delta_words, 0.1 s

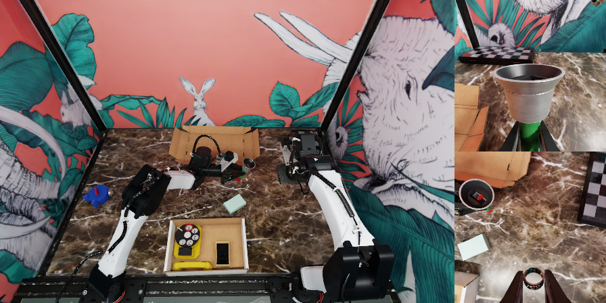R 208 677 458, -9 87 49, 98 -1 18, 20. L 68 798 553, 98 16 7, 7 0 -100, 21. Camera 870, 0 77 64, 100 0 0

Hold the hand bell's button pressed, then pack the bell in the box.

R right 0 close 4 L left 5 down 16 near 4 tipnear 1 tipleft 1 close 21
